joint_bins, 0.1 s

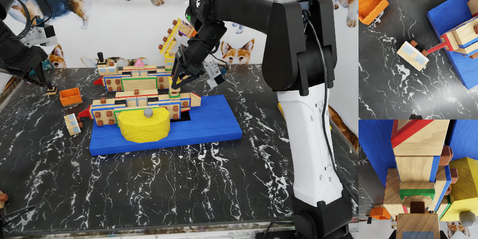R joints 19 125 119 -71 -32 111, 403 -55 146, -3 56 -83, -100 -7 -1, 31. L joints 1 93 91 -72 10 23, 345 279 196, 27 -17 -95, -41 -91 5, 0. Camera -158 -35 505, 74 -4 -67, -6 -100 0

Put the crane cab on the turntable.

128 128 127 129 128 128 0 128 128 128 128 128 128 0
